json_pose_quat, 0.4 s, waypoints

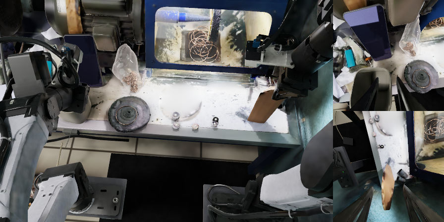R 252 -235 187, 6 19 -98, 99 -17 2, 60. L 253 240 115, 68 -6 -73, -16 -98 -7, 34. Camera -85 -8 680, 46 3 -89, 7 -100 0
{"right": {"position": [0.252, -0.235, 0.187], "rotation": [0.054, -0.760, -0.642, -0.083], "gripper": 0.060}, "left": {"position": [0.253, 0.240, 0.115], "rotation": [0.001, -0.925, 0.088, -0.370], "gripper": 0.034}}

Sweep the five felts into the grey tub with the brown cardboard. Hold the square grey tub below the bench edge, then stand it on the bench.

{"right": {"position": [0.255, -0.238, 0.165], "rotation": [0.050, -0.761, -0.643, -0.074]}, "left": {"position": [0.249, 0.239, 0.083], "rotation": [0.006, -0.931, 0.081, -0.355]}}
